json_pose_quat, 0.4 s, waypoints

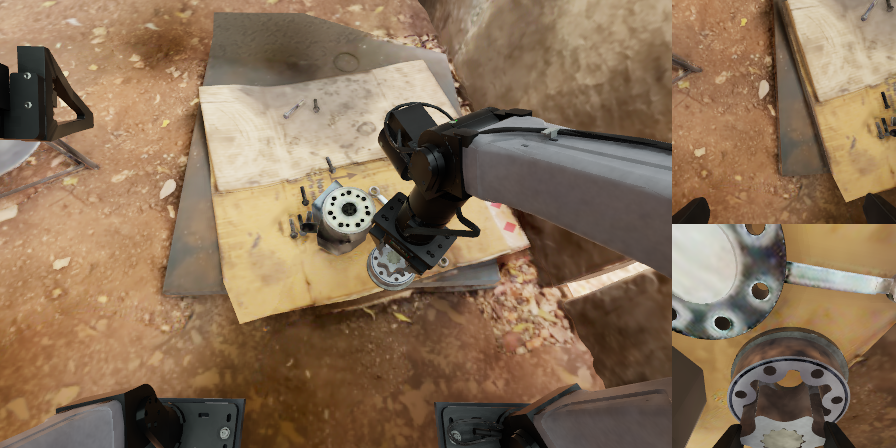R 244 -87 58, -6 15 -99, -66 -75 -7, 47. L 274 285 321, 48 0 -88, 1 -100 0, 92. Camera 56 0 547, 44 2 -90, 1 -100 -1
{"right": {"position": [0.244, -0.087, 0.058], "rotation": [0.059, -0.934, 0.349, 0.056], "gripper": 0.047}, "left": {"position": [0.274, 0.285, 0.321], "rotation": [0.001, -0.969, -0.004, -0.248], "gripper": 0.092}}

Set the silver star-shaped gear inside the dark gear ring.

{"right": {"position": [0.243, -0.090, 0.056], "rotation": [0.061, -0.934, 0.347, 0.054], "gripper": 0.033}}
